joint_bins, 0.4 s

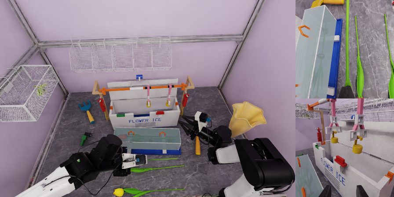R joints 0 95 21 82 -52 6, 344 -177 187, 62 78 9, 78 -62 0, 35. L joints -48 59 45 -34 13 43, 169 57 168, 27 -64 -72, -94 -1 -34, 2. Camera -62 11 809, 67 -3 -74, -5 -100 -1

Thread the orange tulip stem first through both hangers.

128 128 128 128 128 128 100 161 112 90 184 123 163 0
